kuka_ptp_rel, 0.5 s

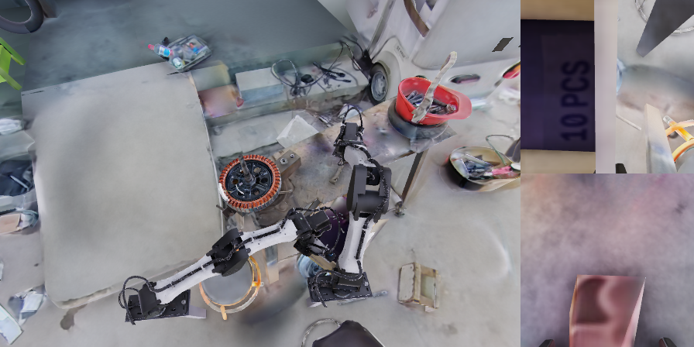R joints -12 125 92 -25 17 21, 513 -470 618, 44 -40 -81, -63 -78 4, 61. L joints -70 165 145 -56 16 64, 152 -258 500, -18 -33 -93, -70 70 -11, 6. Camera -96 -50 1529, 52 -3 -86, -9 -100 -2

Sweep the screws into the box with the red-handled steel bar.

R: PTP_REL {A1 -0.79, A2 -2.92, A3 6.36, A4 -9.59, A5 -0.13, A6 0.06}
R: GRIP(66.2)
L: GRIP(0.0)
